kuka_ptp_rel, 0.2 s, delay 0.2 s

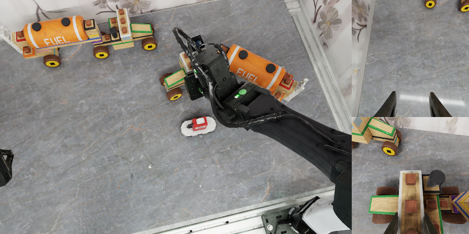R joints 27 104 69 -10 12 12, 449 -112 118, 70 13 -70, 19 -98 0, 31. L joints 12 72 73 -61 4 6, 297 359 235, 50 5 -87, 10 -100 0, 46. Camera 162 7 759, 26 -6 -96, -22 -98 0

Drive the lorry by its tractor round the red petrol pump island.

R: PTP_REL {A1 0.10, A2 0.05, A3 0.08, A4 -0.08, A5 0.11, A6 0.09}
R: GRIP(0.0)
L: GRIP(46.9)
